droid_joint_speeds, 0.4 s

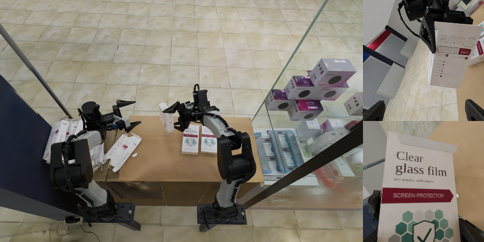R joints 14 104 74 -22 -56 63, 381 -1 167, 12 89 -44, -41 -36 -84, 77. L joints 11 96 46 38 78 66, 381 145 207, 39 -92 -5, -56 -19 -81, 93. Camera -129 -47 943, 54 -1 -84, 1 -100 2

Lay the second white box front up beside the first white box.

[0.32, -0.09, 0.28, -0.47, 1.14, -0.43, 0.20, 0.00, 0.00, -0.01, 0.08, 0.00, -0.02, 0.00]
